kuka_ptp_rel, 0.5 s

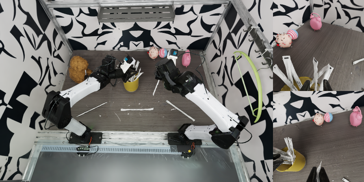R joints 45 68 81 -56 35 41, 281 -157 330, 84 2 -55, -10 -97 -20, 5. L joints -33 87 62 1 28 14, 346 -1 227, 44 -81 -40, -88 -47 -2, 20. Camera -192 -35 917, 50 3 -86, 1 -100 -2

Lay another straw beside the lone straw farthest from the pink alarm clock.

R: PTP_REL {A1 -10.61, A2 0.54, A3 -5.21, A4 -4.15, A5 -16.01, A6 -17.65}
R: GRIP(4.8)
L: PTP_REL {A1 -2.08, A2 4.70, A3 1.16, A4 4.43, A5 -3.56, A6 -1.33}
L: GRIP(20.4)
